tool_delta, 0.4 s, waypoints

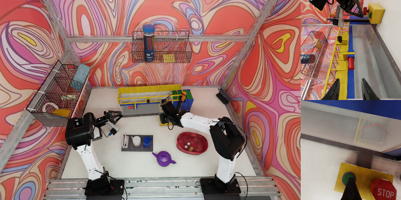R 92 802 525, -21 77 60, 95 0 32, 0. L -195 754 503, 90 0 44, 0 100 0, 36. Camera 891, 0 77 64, 100 0 0

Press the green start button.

R480496521501497498500 L500500500499500500501
